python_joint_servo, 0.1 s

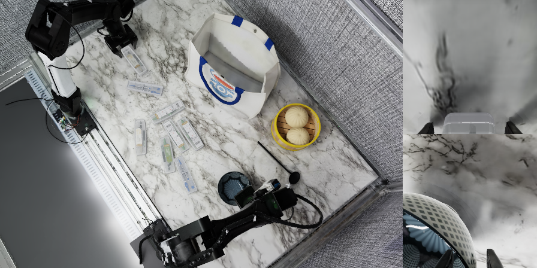R joints -12 104 69 -60 -15 -13, 300 -327 48, -2 27 -96, -1 -96 -27, 27. L joints 23 107 66 -53 9 -67, 292 398 17, 0 -18 -98, 100 0 0, 61. Camera 146 -298 1167, 15 21 -97, 81 -59 0
right.servo_j([-0.212, 1.813, 1.198, -1.042, -0.270, -0.233])
right.gripper.move(0.027)
left.servo_j([0.402, 1.869, 1.159, -0.933, 0.163, -1.175])
left.gripper.move(0.061)

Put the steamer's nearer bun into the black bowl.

right.servo_j([-0.211, 1.777, 1.274, -1.146, -0.255, -0.238])
right.gripper.move(0.028)
left.servo_j([0.394, 1.825, 1.229, -1.060, 0.156, -1.172])
